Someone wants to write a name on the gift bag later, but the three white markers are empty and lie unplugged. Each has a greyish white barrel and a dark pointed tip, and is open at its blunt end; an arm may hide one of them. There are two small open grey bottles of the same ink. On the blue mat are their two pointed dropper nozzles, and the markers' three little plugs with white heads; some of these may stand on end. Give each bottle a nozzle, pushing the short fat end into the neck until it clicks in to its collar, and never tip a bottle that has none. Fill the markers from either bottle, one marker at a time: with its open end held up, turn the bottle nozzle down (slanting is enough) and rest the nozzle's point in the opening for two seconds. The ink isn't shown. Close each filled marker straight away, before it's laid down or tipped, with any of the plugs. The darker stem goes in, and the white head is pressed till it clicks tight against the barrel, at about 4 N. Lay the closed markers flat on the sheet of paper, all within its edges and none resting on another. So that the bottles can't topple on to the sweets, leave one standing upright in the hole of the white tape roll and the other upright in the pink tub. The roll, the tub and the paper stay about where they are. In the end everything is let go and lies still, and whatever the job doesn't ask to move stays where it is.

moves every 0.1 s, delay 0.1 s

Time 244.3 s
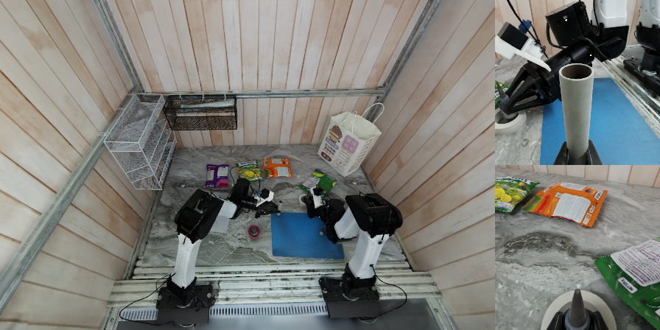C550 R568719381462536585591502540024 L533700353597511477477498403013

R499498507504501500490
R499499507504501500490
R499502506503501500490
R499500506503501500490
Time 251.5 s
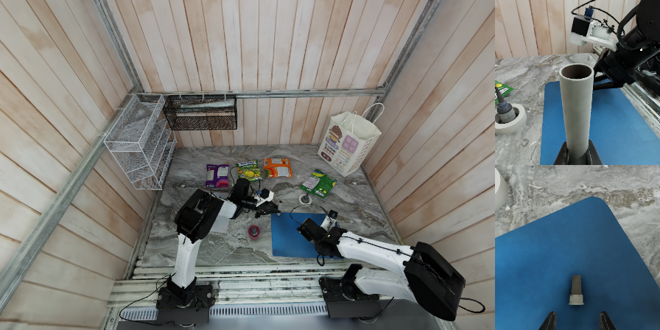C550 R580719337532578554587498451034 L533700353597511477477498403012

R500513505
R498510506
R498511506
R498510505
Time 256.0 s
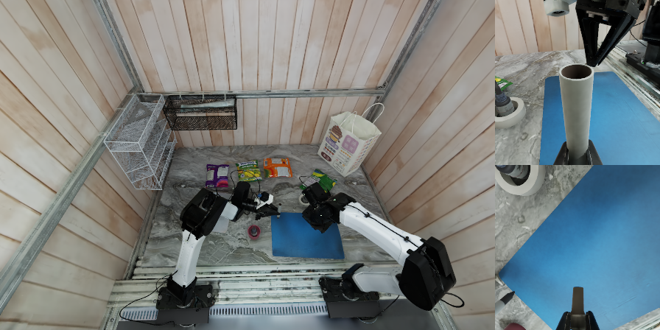C550 R561702342491598520564521426013 L533707353597510477477500403012

R466474508485512522490 L499518498
R465472508485512522490 L499516498
R465472509485512522490 L499515498
R466471508485511522490 L499513498
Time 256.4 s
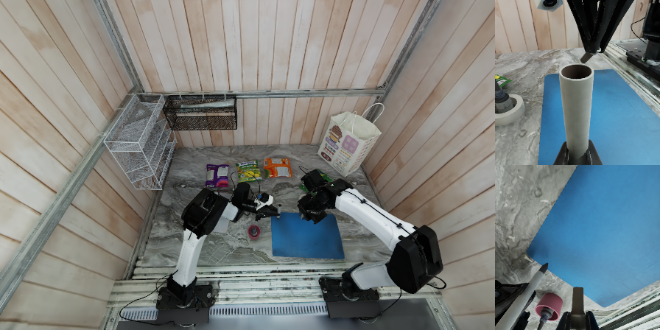C550 R552695346474596508550521416013 L533708353597510477477500403012

R466471509484511522490 L499512498
R466470509484511522490 L499513498
R465470510483511522490 L499513498
R466470510483511522490 L499511498
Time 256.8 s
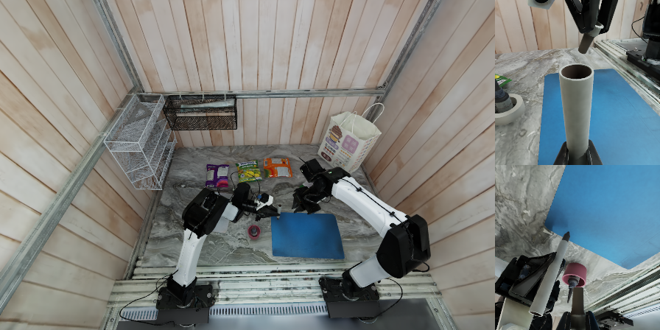C550 R543689349456590499537517409013 L533710353597511477477499403012

R468471511483511521490 L499506498
R476477508487508516490 L499502499
R479481507488507515490
R481485508488507516490
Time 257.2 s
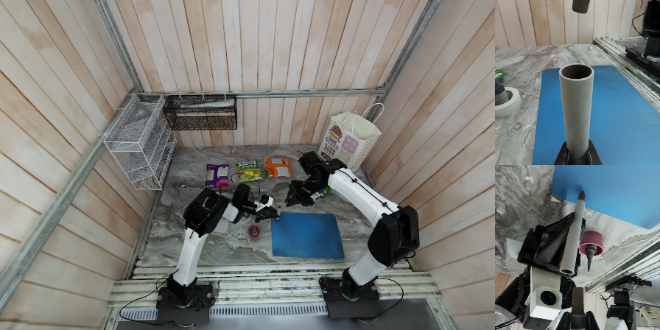C550 R536684351443581492527509404013 L533711353597511477477498403012

R483490509490506513490
R485495510494504509490
R487497509498502506490
R489498508500501505490
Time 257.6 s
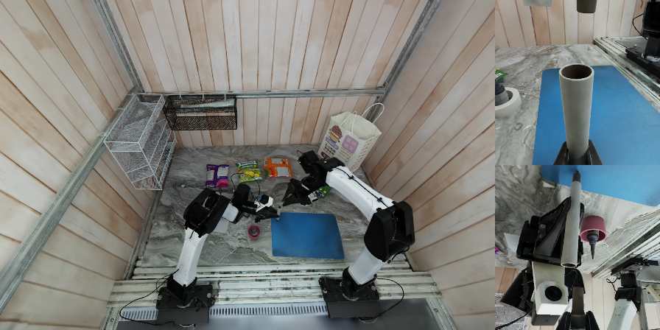C550 R534684352437576487521502402013 L533711353597511477477498403012

R491499507501501505490
R491503505500500504490
R492506503500500503490
R492506503
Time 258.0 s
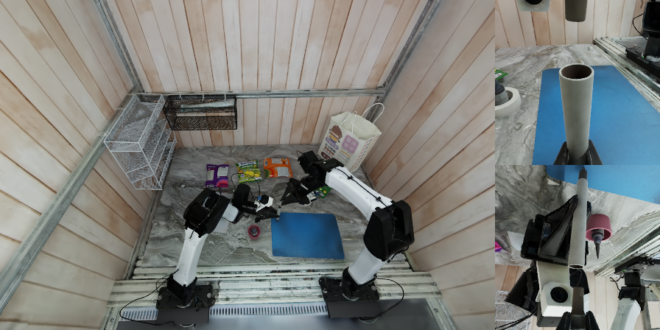C550 R533685354435575489520503402013 L533711353597511477477498403012

R492504502
R492500502
R492498502
R493498502
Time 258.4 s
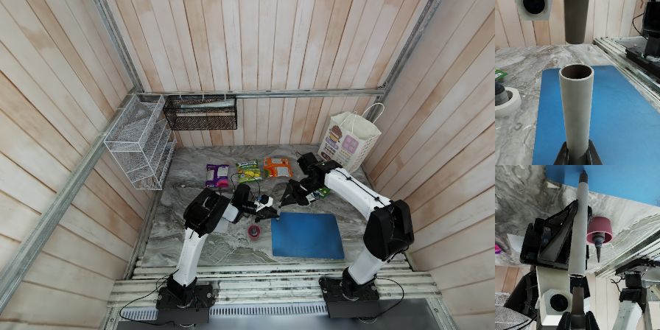C550 R533687354435575489520503402013 L533711353597511477477498403012

R493498502
R494498502
R494498501
R496498502
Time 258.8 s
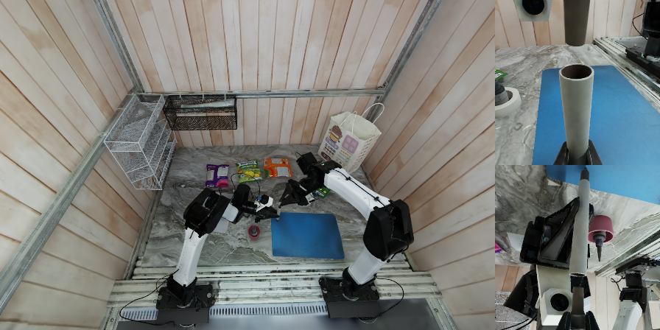C550 R532687354434575489520503402013 L533711353597511477477498403012

R497497502
R498497502
R499497502
R499497502
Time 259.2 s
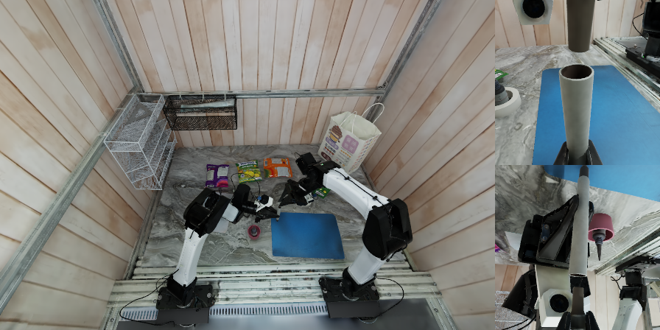C550 R531687354434574488520502402013 L533711353597511477477498403012

R500498501
hold
hold
hold
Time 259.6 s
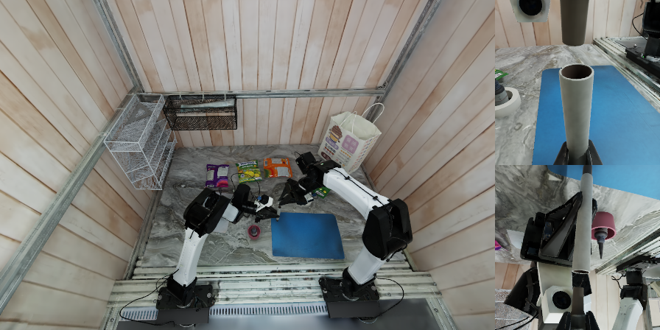C550 R531686354433574489520503402013 L533711353597511477477498403012

R501503499
R502506499
R502507498
R502509497
R503510497
R503508497
R503506497
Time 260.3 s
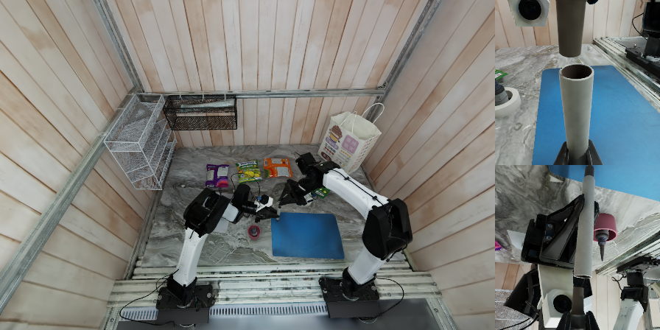C550 R531687354433574489520504402013 L533711353597511477477498403012

R503505497
R503506496
R502504497
R502502498
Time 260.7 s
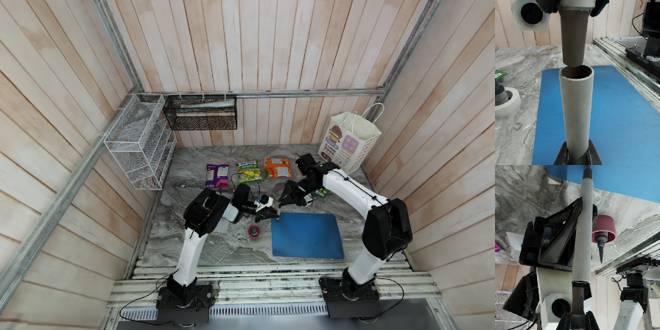C550 R531689354434574488520503402013 L533711353597511477477498403012

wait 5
R501501500
R501504500
R501504500
R501502500
